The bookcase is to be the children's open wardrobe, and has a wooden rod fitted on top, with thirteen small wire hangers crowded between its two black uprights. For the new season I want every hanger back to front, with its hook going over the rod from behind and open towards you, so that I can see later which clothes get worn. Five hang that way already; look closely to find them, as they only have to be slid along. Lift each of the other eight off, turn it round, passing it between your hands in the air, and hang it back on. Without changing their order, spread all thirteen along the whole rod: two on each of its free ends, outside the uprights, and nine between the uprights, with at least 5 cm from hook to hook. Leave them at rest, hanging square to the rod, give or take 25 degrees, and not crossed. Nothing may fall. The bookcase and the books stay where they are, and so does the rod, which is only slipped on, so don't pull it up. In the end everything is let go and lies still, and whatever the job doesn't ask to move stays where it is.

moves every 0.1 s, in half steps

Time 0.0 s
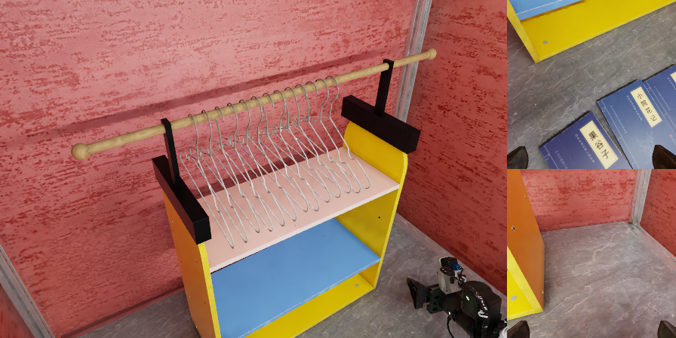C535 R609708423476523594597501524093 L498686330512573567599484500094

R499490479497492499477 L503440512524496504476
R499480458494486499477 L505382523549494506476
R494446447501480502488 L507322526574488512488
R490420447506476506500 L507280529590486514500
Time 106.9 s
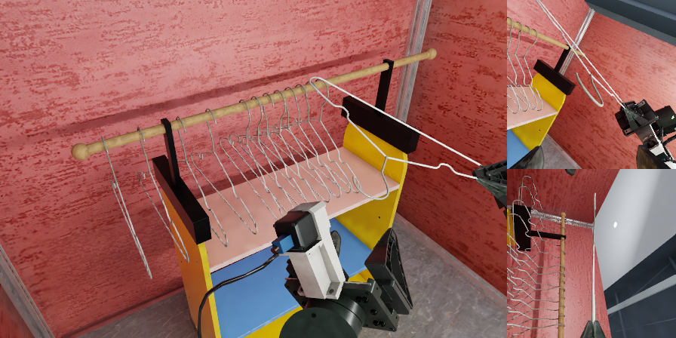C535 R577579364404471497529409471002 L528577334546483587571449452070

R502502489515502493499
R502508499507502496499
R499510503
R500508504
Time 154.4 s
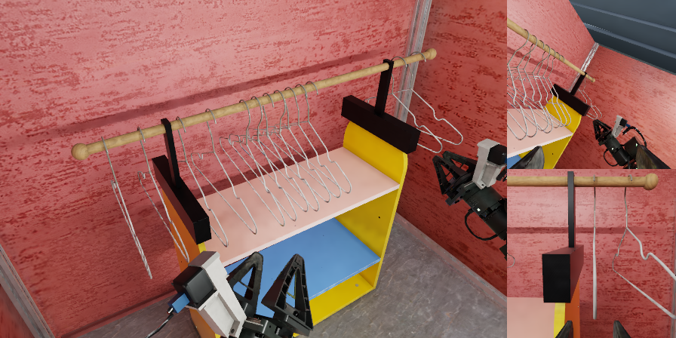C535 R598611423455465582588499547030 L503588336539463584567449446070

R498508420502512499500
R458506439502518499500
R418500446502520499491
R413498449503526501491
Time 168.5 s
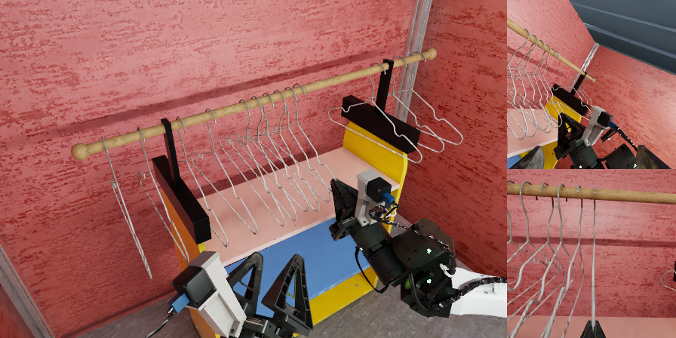C535 R535605399459462583590495542002 L503588336539463584567449446070

R588484534499488503499
R603490534499486503499
R602490532499484506499
R593488530499484506499
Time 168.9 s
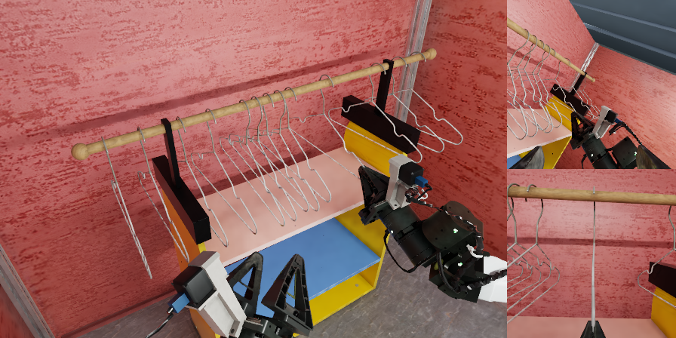C535 R551605407458462582590496544002 L503588336539463584567449446070

R588492529500482504499
R574496531499484503499
R565500534499486503499
R548500519501490502499
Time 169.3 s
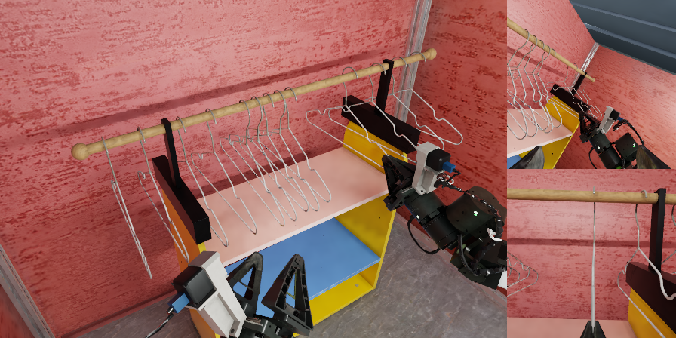C535 R564605416456462581589496546002 L503588336539463584567449446070

R538502507501496502499
R522498490
R517496489
R515494490
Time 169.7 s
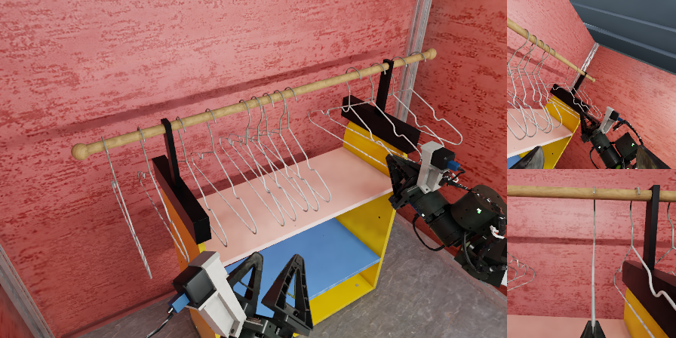C535 R566605417455462581588496547002 L503588336539463584567449446070

R515494490
R515494490
R515494490
R515494493
R511492495
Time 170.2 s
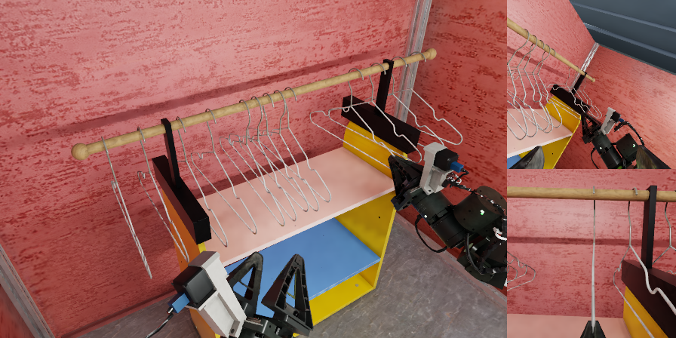C535 R567605416455462581588496548002 L503588336539463584567449446070

R508494497
R503496498
hold
hold
hold
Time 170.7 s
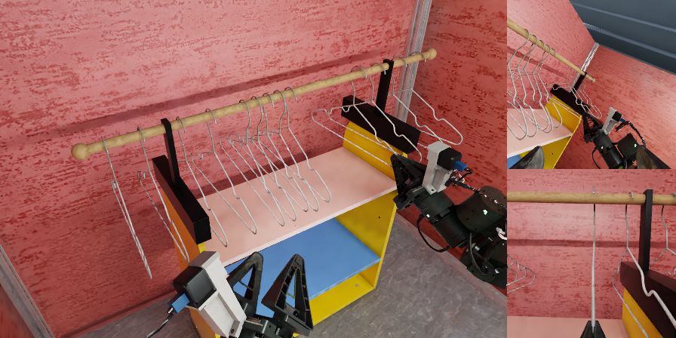C535 R568605416455461580588497548002 L503588336539463584567449446070

R500500500500500500529
R500500500500500500529
R500500500500500500519
hold
